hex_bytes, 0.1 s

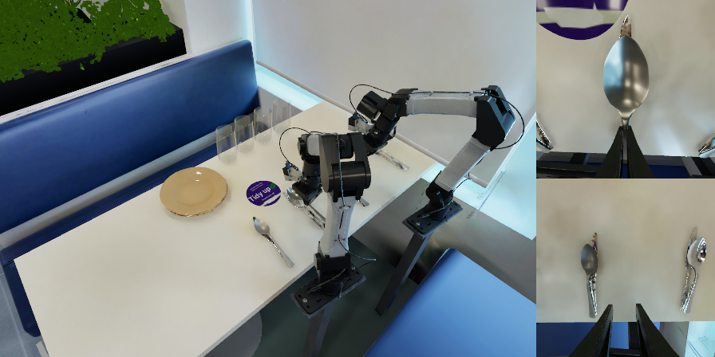R 346 777 905, -16 97 19, 76 -1 65, 31. L 133 851 741, -1 100 -2, 75 2 66, 6. Camera 901, 0 71 71, 100 0 0

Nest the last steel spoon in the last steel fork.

800800800800800800AD37FA7FD81B800800800FFF
